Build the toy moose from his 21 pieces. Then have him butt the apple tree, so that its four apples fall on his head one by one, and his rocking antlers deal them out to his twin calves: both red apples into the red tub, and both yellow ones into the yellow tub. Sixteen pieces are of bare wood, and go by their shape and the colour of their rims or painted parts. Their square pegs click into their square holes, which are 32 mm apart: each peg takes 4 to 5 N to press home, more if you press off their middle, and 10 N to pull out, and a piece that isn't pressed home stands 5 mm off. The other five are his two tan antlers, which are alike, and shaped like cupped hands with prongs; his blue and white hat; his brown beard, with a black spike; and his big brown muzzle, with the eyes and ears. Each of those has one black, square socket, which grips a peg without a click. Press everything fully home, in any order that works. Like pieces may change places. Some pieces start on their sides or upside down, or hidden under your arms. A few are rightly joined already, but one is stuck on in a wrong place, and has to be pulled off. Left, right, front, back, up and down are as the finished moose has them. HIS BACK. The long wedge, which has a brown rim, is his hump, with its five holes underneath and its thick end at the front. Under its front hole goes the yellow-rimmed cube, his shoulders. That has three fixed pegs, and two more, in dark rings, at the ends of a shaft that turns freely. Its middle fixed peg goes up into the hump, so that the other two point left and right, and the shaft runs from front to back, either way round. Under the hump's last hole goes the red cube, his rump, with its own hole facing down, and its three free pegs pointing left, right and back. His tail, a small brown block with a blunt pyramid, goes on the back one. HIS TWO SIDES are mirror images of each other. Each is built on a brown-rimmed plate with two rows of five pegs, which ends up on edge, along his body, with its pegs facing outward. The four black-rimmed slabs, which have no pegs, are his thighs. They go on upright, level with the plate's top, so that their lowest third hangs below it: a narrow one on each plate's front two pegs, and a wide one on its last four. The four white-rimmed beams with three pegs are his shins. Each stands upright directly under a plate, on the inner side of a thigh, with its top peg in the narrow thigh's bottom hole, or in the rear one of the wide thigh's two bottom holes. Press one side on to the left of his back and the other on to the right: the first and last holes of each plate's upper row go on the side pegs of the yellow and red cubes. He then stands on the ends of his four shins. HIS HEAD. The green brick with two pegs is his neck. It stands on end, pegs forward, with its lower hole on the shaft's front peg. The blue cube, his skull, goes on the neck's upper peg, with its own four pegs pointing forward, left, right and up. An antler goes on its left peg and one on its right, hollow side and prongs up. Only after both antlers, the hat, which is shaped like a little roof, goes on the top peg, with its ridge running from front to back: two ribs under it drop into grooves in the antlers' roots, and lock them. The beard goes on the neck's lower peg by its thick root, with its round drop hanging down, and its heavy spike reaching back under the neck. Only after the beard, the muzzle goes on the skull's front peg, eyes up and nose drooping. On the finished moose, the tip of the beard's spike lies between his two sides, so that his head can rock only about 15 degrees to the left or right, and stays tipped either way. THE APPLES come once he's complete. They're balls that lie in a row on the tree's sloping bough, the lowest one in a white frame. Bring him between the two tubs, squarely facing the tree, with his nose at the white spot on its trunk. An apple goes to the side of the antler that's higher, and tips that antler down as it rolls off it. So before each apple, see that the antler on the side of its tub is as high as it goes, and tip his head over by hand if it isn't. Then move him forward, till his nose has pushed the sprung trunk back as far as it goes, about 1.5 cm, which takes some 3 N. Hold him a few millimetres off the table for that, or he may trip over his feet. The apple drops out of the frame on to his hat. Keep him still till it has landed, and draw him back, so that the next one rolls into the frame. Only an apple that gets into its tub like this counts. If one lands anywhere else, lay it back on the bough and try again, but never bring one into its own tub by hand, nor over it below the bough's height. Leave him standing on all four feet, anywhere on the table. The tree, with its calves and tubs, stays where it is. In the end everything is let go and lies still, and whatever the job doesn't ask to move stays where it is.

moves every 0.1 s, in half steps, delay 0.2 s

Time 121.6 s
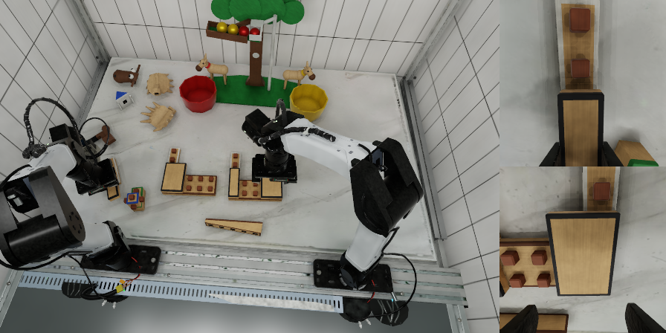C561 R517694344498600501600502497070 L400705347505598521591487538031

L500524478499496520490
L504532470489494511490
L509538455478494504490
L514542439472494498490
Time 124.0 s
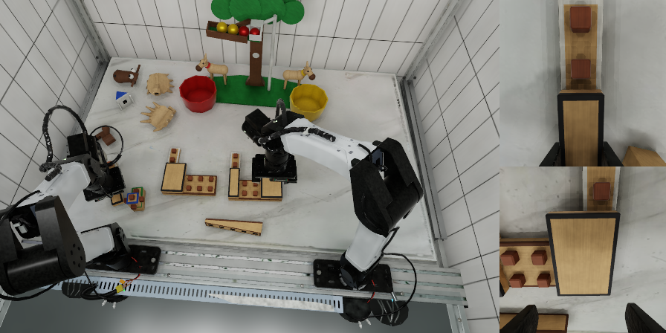C561 R517694344498600501600502497070 L401708344493597525592497538031

L491502513
L493502511
L493502509
L492502507
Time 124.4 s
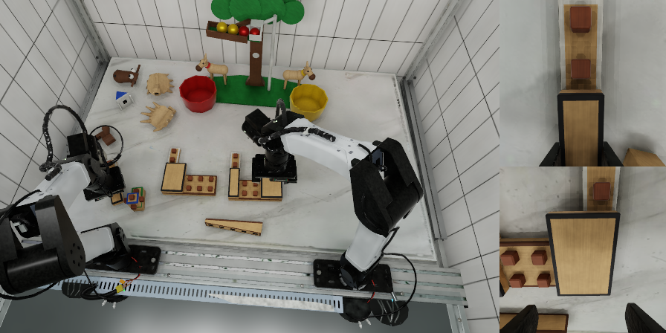C561 R517694344498600501600502497070 L401708345492596526592497538031

L492502507
L494502506
L492502507
L492502507
L492502507
L494502506
L492502507
L494502504
L494500504
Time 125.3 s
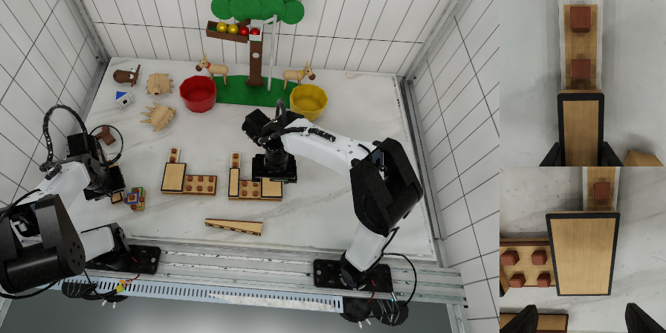C561 R517694344498600501600502497070 L401708345492596526592497538031

L494500504
L494500502
L494500502
L494500502
L494500502
L494500502
L494500502
L496502502
L496502502
hold
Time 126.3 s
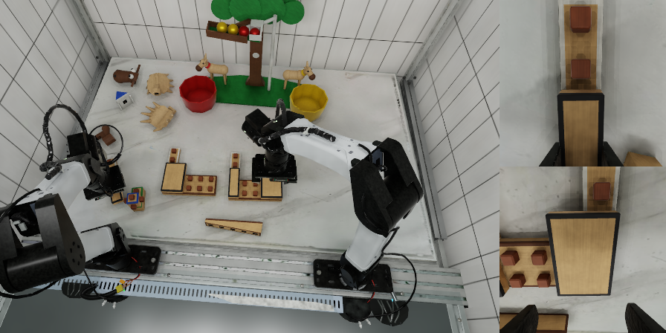C561 R517694344498600501600502497070 L400708346492596527592497538031

hold
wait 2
R521490516500510500500 L498474498
R543480533500518500500 L498446498
R570466549500530500500 L515426513496504504490
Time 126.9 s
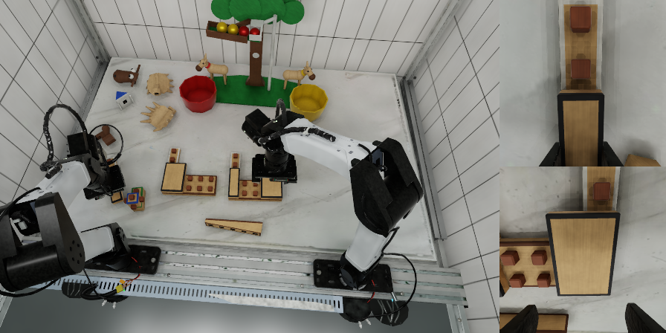C561 R518694344498600501600502495070 L400707346492596526592498538031

R589456560502538500500 L532416530496508506490
R579458544500532500500 L576438547493514511490
R564462529500524500500 L608464550487518513490
R537472511500514500500 L630482545489516519490
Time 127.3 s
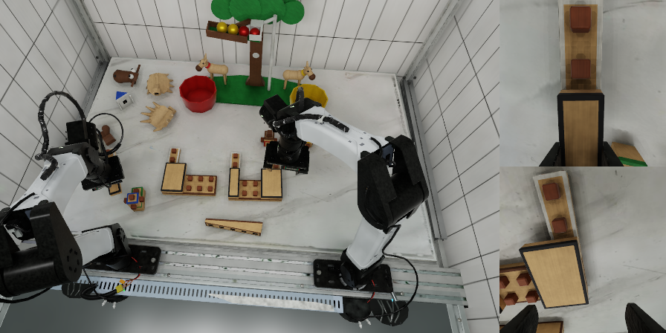C561 R529690353498600501597502478070 L405697352490595528595500532031

R518480501 L631482543498512522490
R508484497 L635476532508508523490
R506484500 L634476526516506521490
R504484500 L637478508519506519490
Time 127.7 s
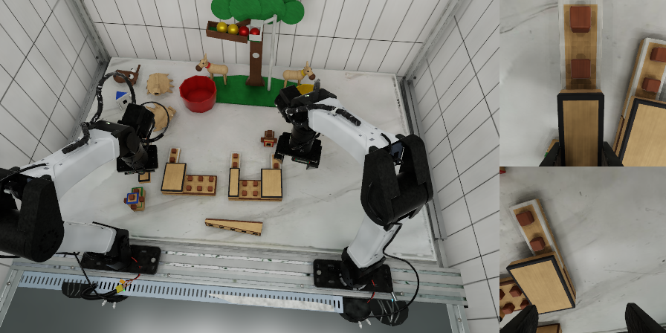C561 R533689355499600500596501473070 L434696359486596526599511511031

R504484500 L636480494523506516490
R504484500 L631480480525506514490
R504484502 L626480473527506512490
R504484502 L598486471527504508490
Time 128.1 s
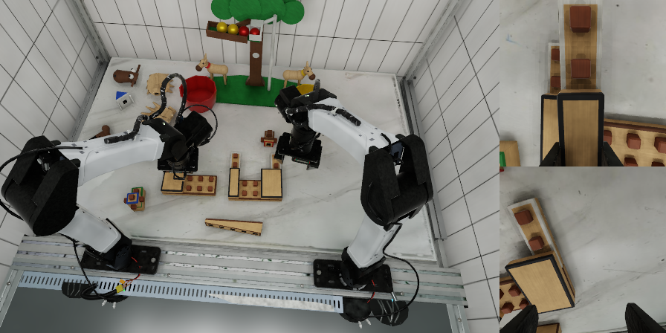C561 R533689354499600500596501473070 L457695358484592535599516501031

R504484502 L576490474525502506490
R504484502 L539504485518498505490
R504484502 L520512499514494503490
R502484502 L507518508512494503490
